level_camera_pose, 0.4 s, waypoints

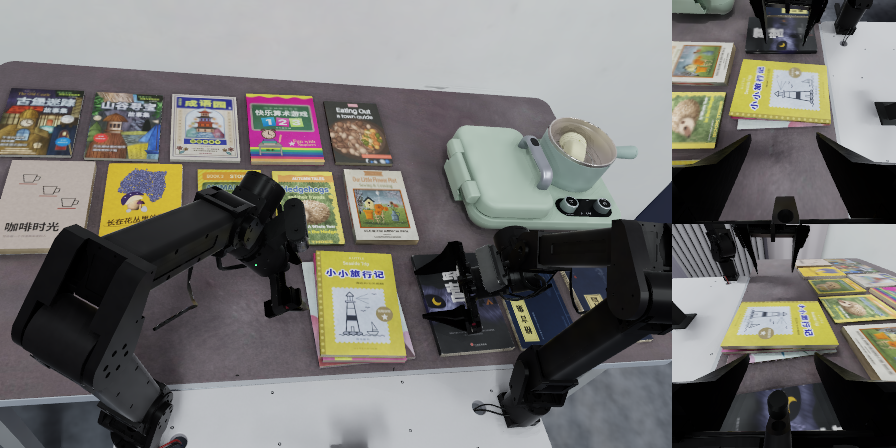R 303 783 499, -89 45 -4, -5 0 100, 87. L 71 741 469, 61 79 8, 15 -1 -99, 87. Camera 839, 14 77 62, 98 -18 0
R576696375411545496495500600087 L518685367561579508515499401087

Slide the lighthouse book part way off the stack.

R575694374409542495495501600088 L518685367561579508515499401088
